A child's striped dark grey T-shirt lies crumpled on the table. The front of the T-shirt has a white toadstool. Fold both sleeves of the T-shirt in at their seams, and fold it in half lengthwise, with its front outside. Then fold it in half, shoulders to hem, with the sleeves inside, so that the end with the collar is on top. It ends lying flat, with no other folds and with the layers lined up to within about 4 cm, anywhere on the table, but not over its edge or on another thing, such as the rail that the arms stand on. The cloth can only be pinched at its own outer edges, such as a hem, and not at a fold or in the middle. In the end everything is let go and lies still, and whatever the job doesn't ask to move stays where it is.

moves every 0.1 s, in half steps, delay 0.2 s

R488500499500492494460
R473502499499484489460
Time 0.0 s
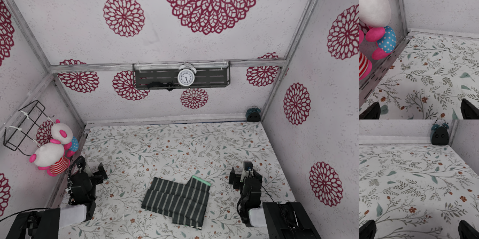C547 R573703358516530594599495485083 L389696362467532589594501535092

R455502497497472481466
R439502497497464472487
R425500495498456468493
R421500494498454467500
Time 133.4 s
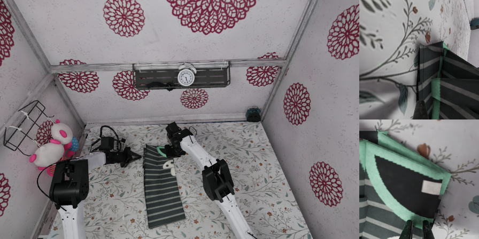C547 R484720388467593517592527529013 L440716388577554533554416510000

L456438503508506500500
L473452499506504500500
L491462496504504499500
L498462500506504500500
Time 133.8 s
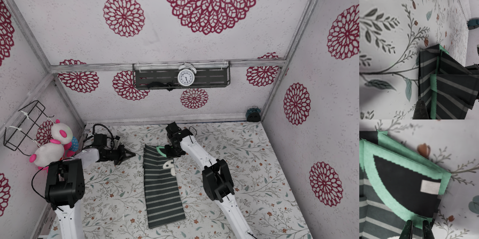C547 R484720388467593517592527529013 L433713388578554532554416509000

R501502496 L499460504509504498500
L500458506509504498500
L500458506509504498500
R501502496 L500462506508502500500
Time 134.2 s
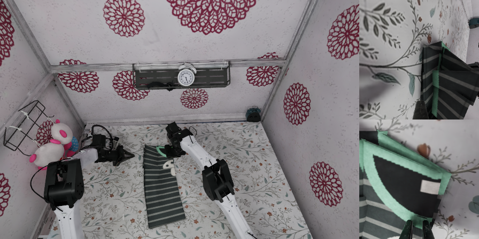C547 R484720388467593517592527529013 L433713387578554531554416510000

R501502496 L501468504508502500500
R501502496 L499478504
L500490502
R501502496
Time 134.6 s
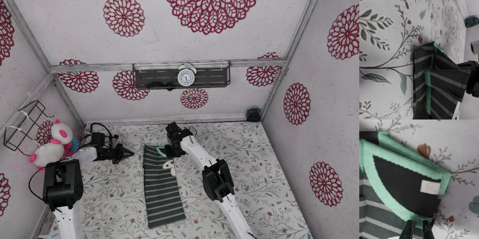C547 R483720388467593517592527529013 L433708388579552532554416505000

R501502496 L498506500
R501502496 L498506500
R501502496 L498506500
R501502496 L498504500
R501502496 L498504500
R501502496 L498504500
R501502496 L498504500
R501502496 L500504500
R501502496 L500504500
R501502496 L500504500
R501502496 L500504500
R501502496 L498504500
R501502496 L498504500
R501502496 L500504500
R501502496 L500492500498500510500
R501502496 L502480500499500520500
R501502496 L505462503499502535500
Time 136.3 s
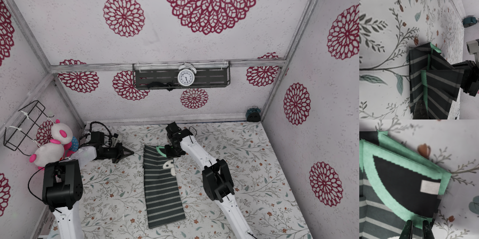C547 R483720388467593517592527529013 L433707388579552532554416505000

R501502496 L505444505500502548500
R501502496 L512428503500506556500
R501502496 L511424499499506560500
R501502496 L510440492497504561500
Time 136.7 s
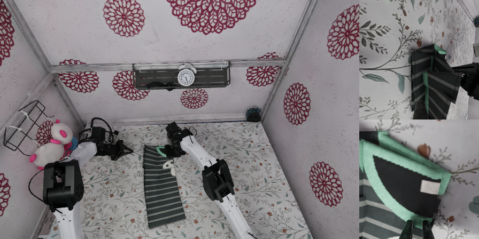C547 R483720388467593517592527529013 L434701390569565531567426505000

R501502496 L512458485492500564500
R501502496 L530482481490498563500
R501502496 L548496481490498565500
R501502496 L560510484490496563500
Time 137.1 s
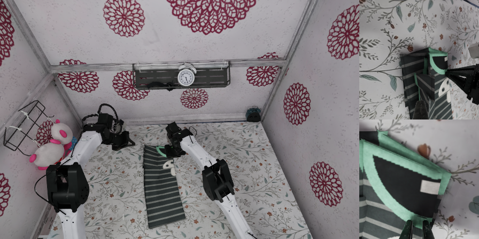C547 R483720388467593517592527529013 L439691391550581531585447501000

R501502496 L562524491490492565500
R501502496 L545558493487488561500
R501502496 L527582492485486558500
R501502496 L495606488484486546500
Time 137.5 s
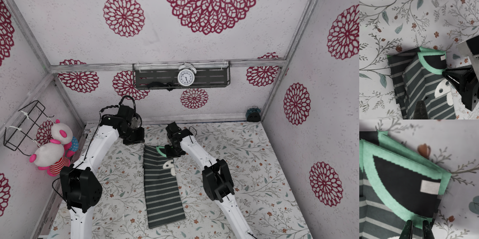C547 R483720388467593517592527529013 L455686391529590532596471496000

R501502496 L472612495489486536500
R501502496 L451594500494486525500
R501502496 L445572507500490516500
R501502496 L445544515506492510500
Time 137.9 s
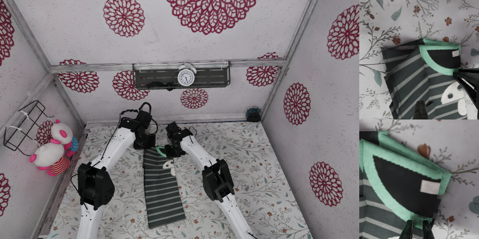C547 R483720388467593517592527529013 L456701387512596524599488499000

R501502496 L446522519509494506500
R503502497 L456506520513496505500
R501502496 L467502516513498505500
R501502496 L479508511511500505500
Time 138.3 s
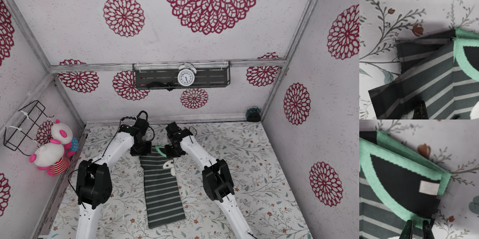C547 R483720388467593517592527529013 L448711388509597522599490503000

R501502496 L484510513509500504500
R501502496 L487504511509500504500
R501502496 L487498511509500504500
R501502496 L483454508507498496500
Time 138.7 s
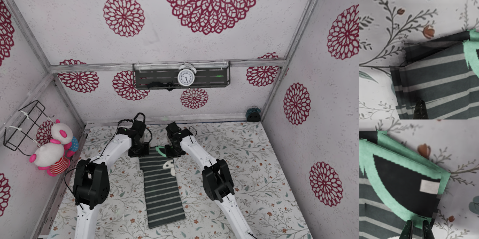C547 R483720388467593517592527529013 L447714388509597523599490503000

R501502496 L480408507507498487500
R501502496 L482394506508498485500
R501502496 L486396507508498485500
R501502496 L495430497504500491500
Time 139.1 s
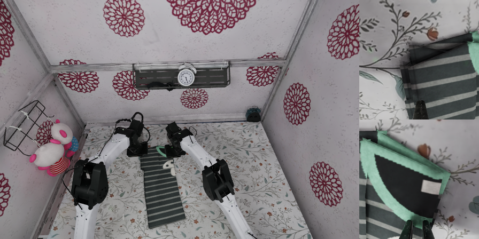C547 R483720388467593517592527529013 L444708389513596525599486504000

R501502496 L502468490
R501502496 L501490488
R503502497 L498492491
R501502496 L497492495
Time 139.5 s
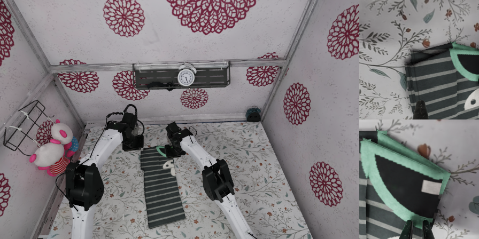C547 R483720388467593517592527529013 L444701390517595527598481503000

R501502496 L499492498
R501502496 L498492500
R501502496 L498490501
R501502496 L498490501
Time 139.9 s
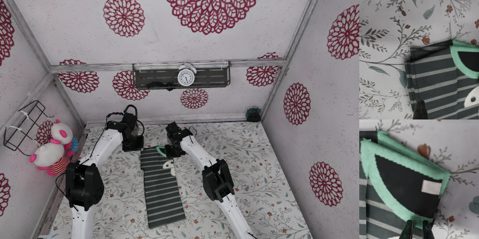C547 R483720388467593517592527529013 L444701389517595525598481503000

R501502496 L500490502
R501502496 L501492502
R501502496 L500492502
R501502496 L500494502
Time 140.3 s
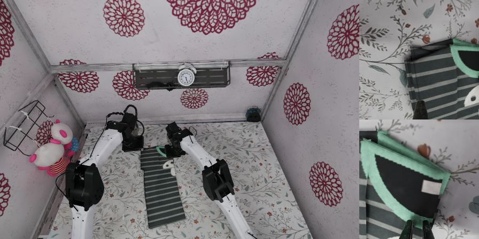C547 R483720388467593517592527529013 L444700389517595525598481503000

R501502496 L500496502
R501502496
R501502496
R501502496
